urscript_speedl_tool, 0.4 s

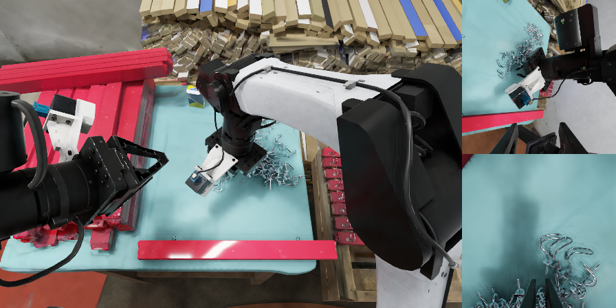R -2 527 247, -10 99 -13, -75 1 67, 11. L -109 336 163, 58 62 53, 64 -75 18, 43. Camera 569, 0 88 48, 100 0 0

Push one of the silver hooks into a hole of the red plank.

speedl(in_tool([-0.004, 0.003, 0.005, 0.00, -0.03, 0.01]), a=5) # right
rq_move(225) # right
speedl(in_tool([0.000, 0.000, 0.000, 0.00, 0.00, 0.00]), a=5) # left
rq_move(142) # left
